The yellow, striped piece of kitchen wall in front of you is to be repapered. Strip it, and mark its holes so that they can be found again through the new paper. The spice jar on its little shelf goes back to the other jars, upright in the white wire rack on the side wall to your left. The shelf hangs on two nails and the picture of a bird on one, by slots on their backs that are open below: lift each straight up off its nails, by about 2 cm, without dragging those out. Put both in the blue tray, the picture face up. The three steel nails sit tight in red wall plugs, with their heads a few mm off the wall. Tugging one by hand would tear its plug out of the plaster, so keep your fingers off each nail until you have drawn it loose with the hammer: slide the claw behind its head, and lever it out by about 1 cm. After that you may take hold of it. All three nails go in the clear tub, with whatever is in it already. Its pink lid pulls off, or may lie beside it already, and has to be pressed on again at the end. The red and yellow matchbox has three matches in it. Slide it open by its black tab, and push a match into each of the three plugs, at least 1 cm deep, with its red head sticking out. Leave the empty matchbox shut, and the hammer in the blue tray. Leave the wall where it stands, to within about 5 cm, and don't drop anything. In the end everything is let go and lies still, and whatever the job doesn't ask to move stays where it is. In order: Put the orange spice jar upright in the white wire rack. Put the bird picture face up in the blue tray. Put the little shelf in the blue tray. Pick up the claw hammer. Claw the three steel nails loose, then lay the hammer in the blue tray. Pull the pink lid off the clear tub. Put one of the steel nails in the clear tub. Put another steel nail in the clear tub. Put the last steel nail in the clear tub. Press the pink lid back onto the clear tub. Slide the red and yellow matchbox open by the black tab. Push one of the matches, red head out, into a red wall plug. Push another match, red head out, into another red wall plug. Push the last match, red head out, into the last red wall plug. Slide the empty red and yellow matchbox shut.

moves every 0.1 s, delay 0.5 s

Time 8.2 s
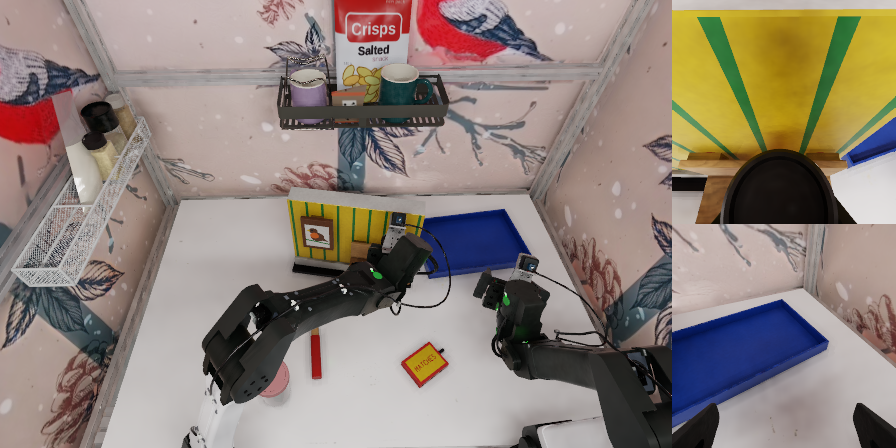C550 R597692375530532590594504467096 L531680386512553584599503484046

R448473484505500497500 L449428457503496497490
R445479497507503498500 L437441464502491498490
R444488506507506498500 L428455472501487500490
R442493514508507499500 L423464481501483501490
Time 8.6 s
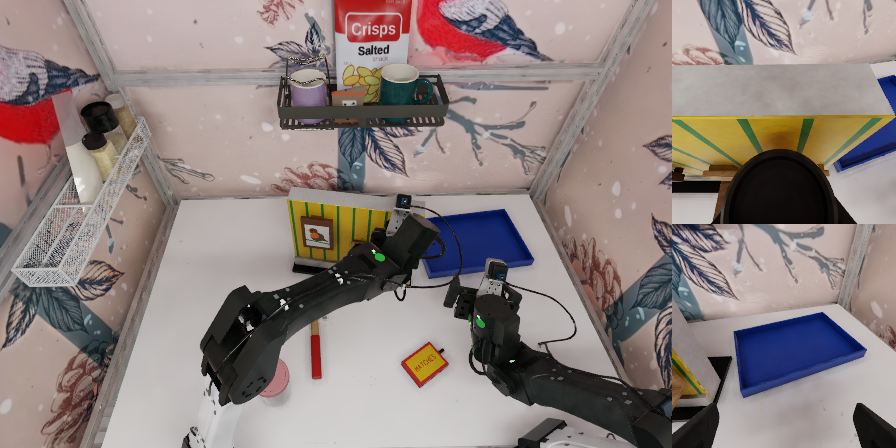C550 R575683366516526595598502483096 L531668385512554583599504484046

R439488517511507502500 L418469487501481502490
R437483518513506505500 L414469490501479502490
R436483518512505505500 L414467489502479501490
R436485518512505504500 L415466488502479500490
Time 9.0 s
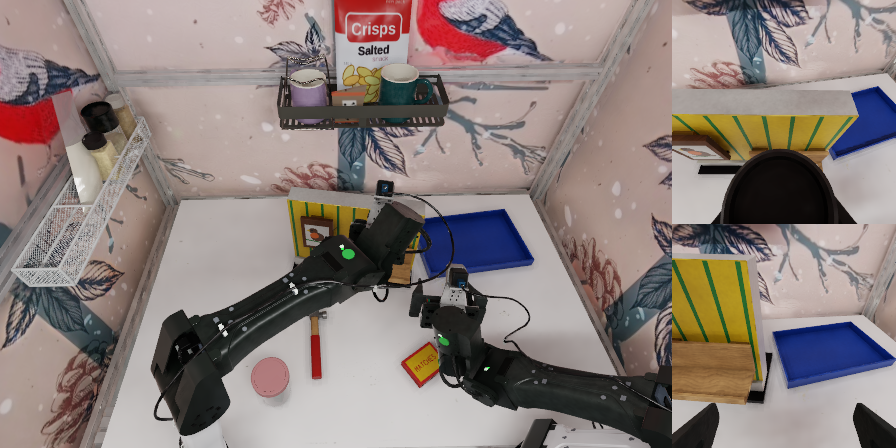C550 R553678361509522597600498491096 L519648374513552584599501484046

R435487518511504502500 L416464486503480500490
R435491519510504501500 L417462486503480500490
R435494519510503500500 L418459485504480500490
R441500527512503499500 L419457484504480500490
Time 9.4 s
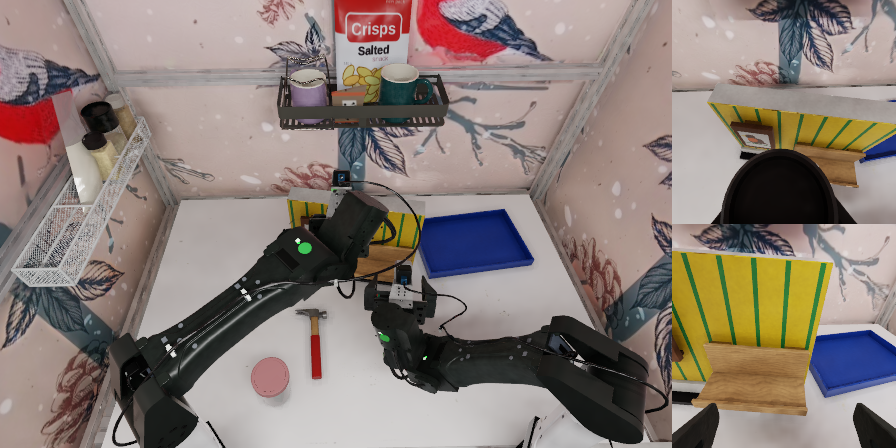C550 R531679367512515598599495489096 L499641372499553585600502499046

R446507534514502498500 L420459482504481500490
R459511535514502497500 L421462479503481501490
R470509533513501497500 L424464476503482501490
R487498522509501498500 L428467469502482501490
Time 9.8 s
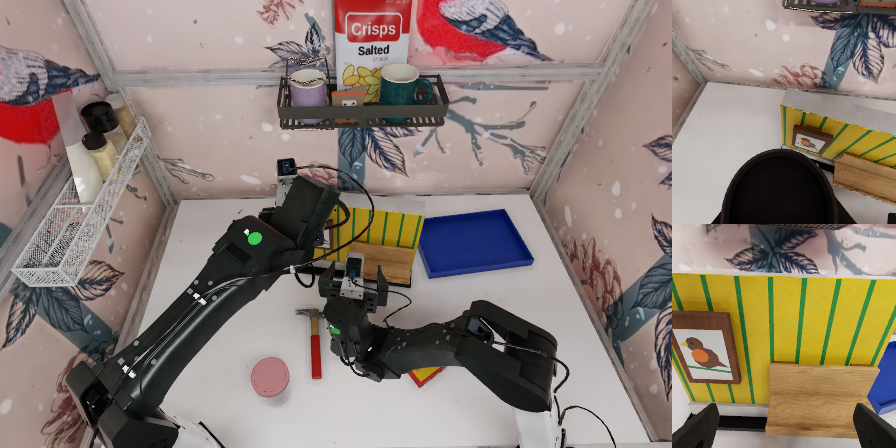C550 R508678374513506599599499487096 L476634371483554582598503518046

R494491511507499499500 L430469464502482501490
R497489503504498499500 L432470458502481501490
R495493500503497500500 L433471456502480501490
R494496500502497499500 L435472454501480501490
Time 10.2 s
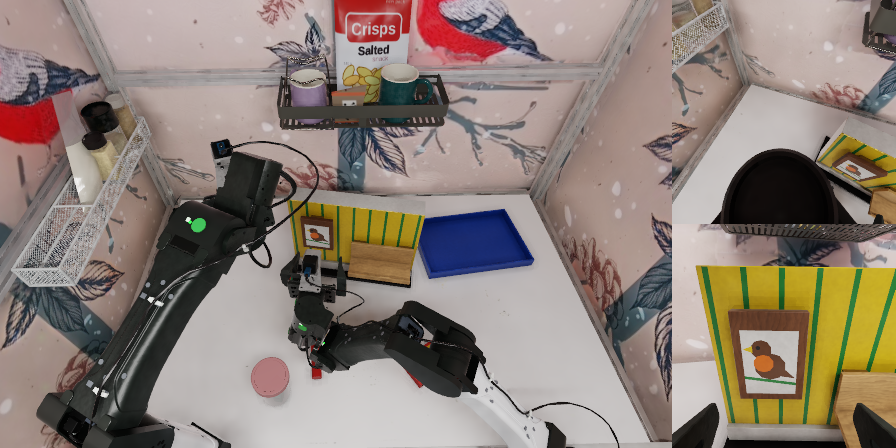C550 R489684384515494599599499485096 L452625370466553578592502539046

R494496500502497499500 L437473454501480501490
R494497500502497499500 L447477459500483501490
R494498500 L458482466500486501490
R494498500 L478491479499493501490
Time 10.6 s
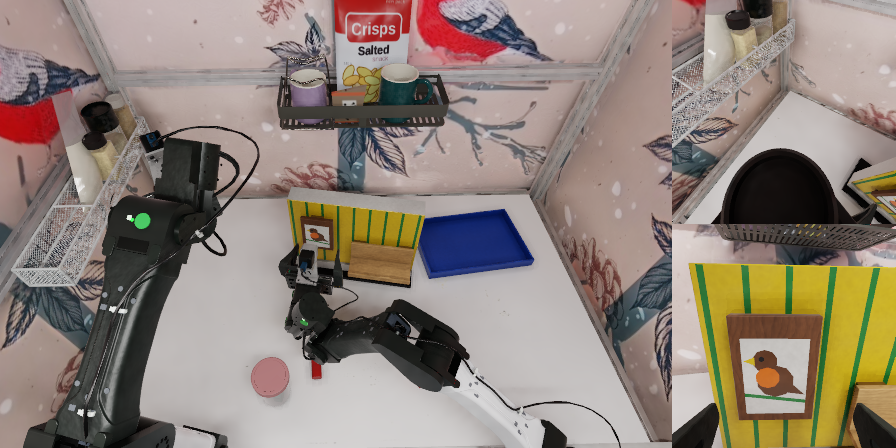C550 R489683388518489598598499482096 L429617363450553569582501558046

R493499500 L491497487498497501490
R493499500 L499497491
R494499500 L500496491
R495500500 L500494491
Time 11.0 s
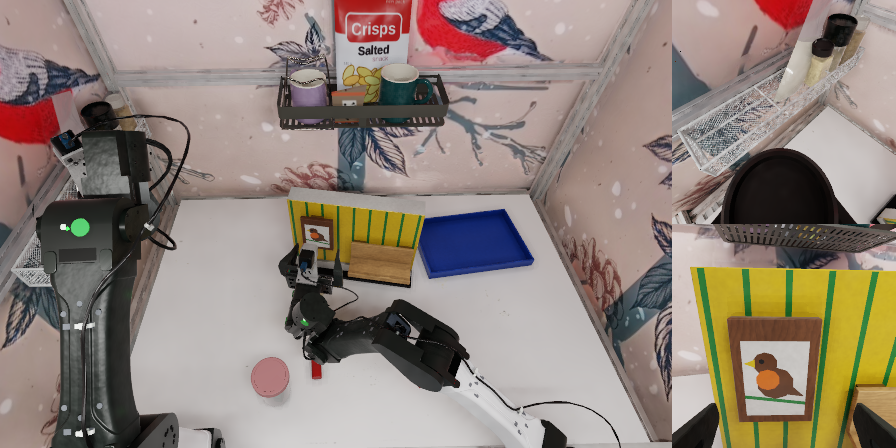C550 R489683388518488598598499482096 L409609352436551557566500575046

R495501500 L500492491
R495501500 L500492491
R495501500 L500492491
R495501500 L500492491
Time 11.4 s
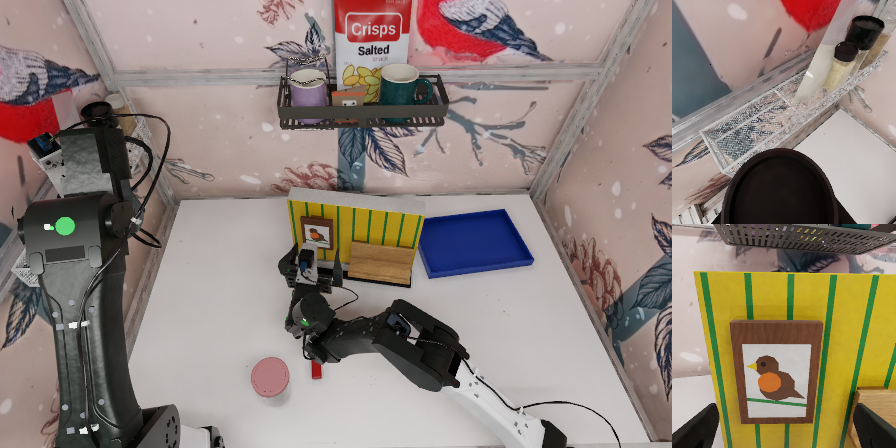C550 R489682388517487598598499483096 L404610350433553553563501578046

R495501500 L500493491
R496502500 L500493491
R497503500 L500494492
R498503499 L500494492
R499502499 L500494491
R499502499 L499493491
R499502499 L499494491
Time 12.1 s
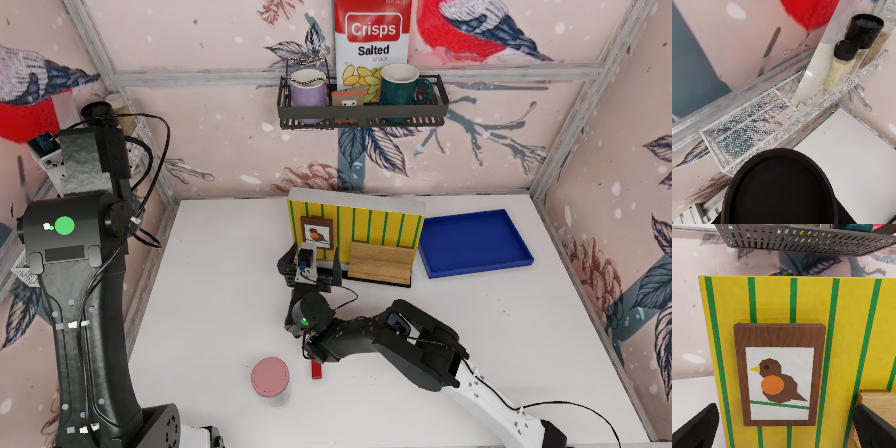C550 R488682389516487598599500484096 L404610350434553553563502578046

R499502499 L499494491
R499502499 L500493492
R499502499 L500493492
R499502499 L500493492
R499502499 L499493492
L499493492
L499494492
L500494492
L500494492
L500494492
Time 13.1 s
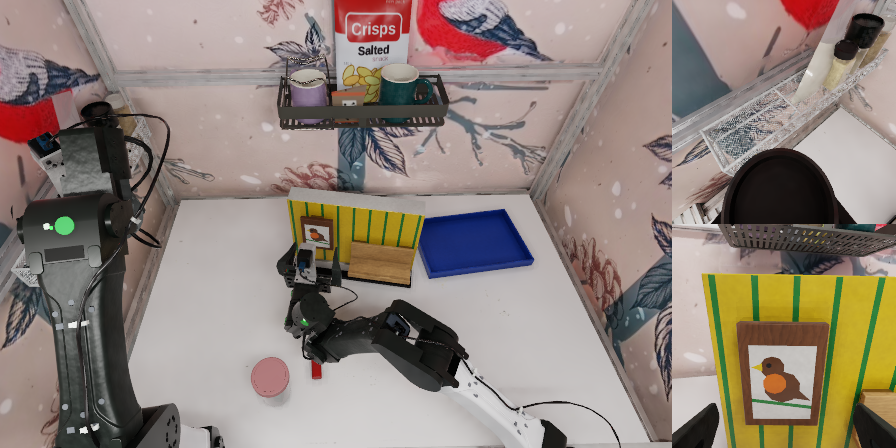C550 R488682389515486598599499484096 L404610350434553553563502578046

L499494492
R501503511 L487494496502495502490
R501506522 L475495500502491502490
R503506527 L459496506502486502490
R505506528 L449497514503482502490
R507505526 L444497519503481502490
R504503524 L444496519503481503490
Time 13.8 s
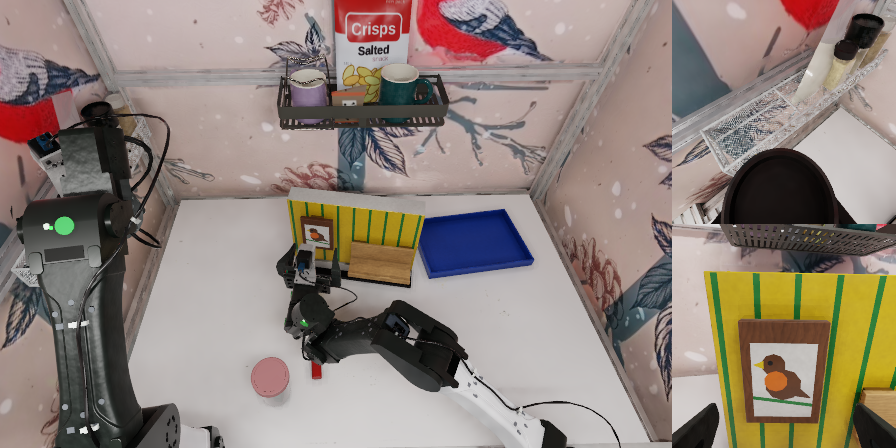C550 R487682388515486598599499485096 L404610350433553553563502578046

R502503517 L452493513504482503490
R501503510 L460492507505484504490
R501504505 L477492499504489503490
R501503504 L488492493503492502490
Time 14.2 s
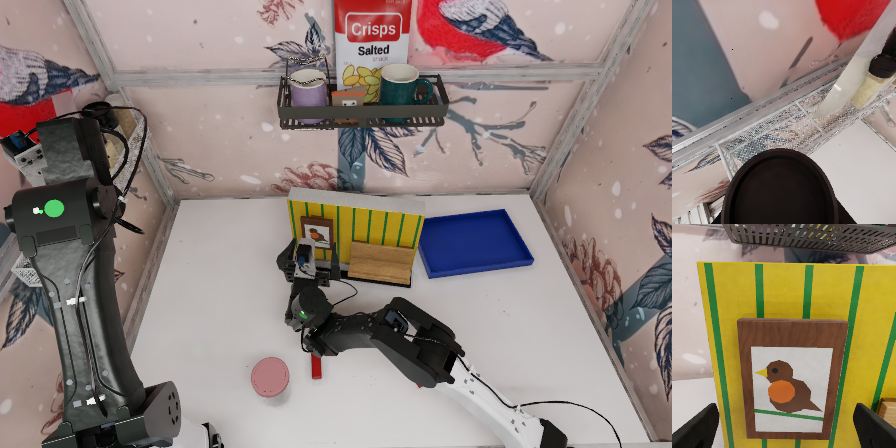C550 R487683394515486598599499485096 L392611351427554542551503586046

R502503503 L495502492503494502490
R502503503 L497514492502495502490
R502503503 L497526492502496502490
R502503503 L498519493506496504490
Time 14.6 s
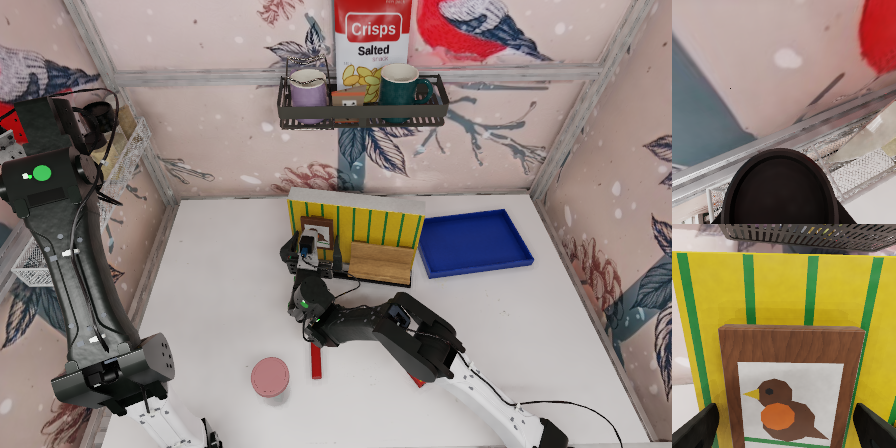C550 R488684399515486598599499485096 L377612359421553531538503592046

R502503503 L497507494510496505490
R502503503 L496499496511496506490
R502502503 L496496497510496506490
R502501503 L497499496508497504490
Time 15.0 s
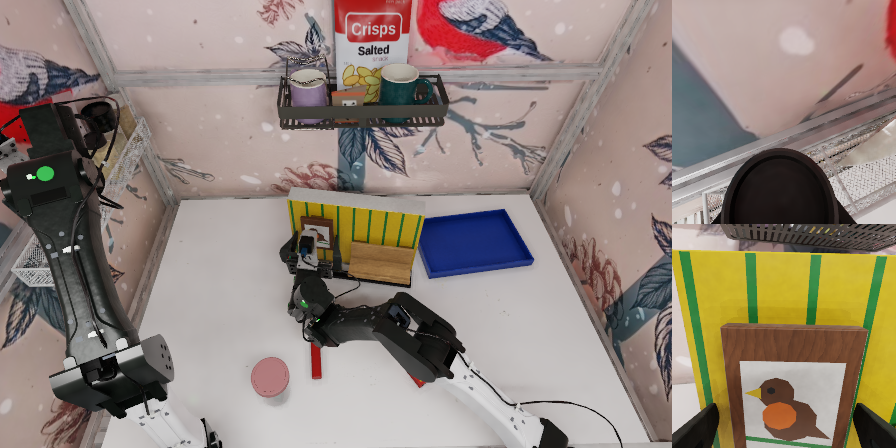C550 R488684399515486598599498485096 L376619358421555526536507593046

R502501502 L498503496505497503490
R502500502 L499508496503498502490
R502500502 L499508496
R502500501 L499508496
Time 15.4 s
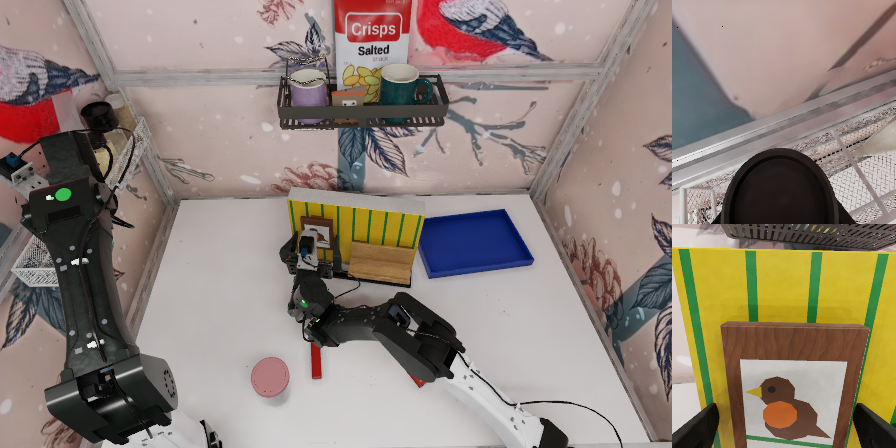C550 R488684399515486598599499485096 L376627357420554527535506593046

L500508496
L500509496
R502500501 L500509496
R502500502 L500509496
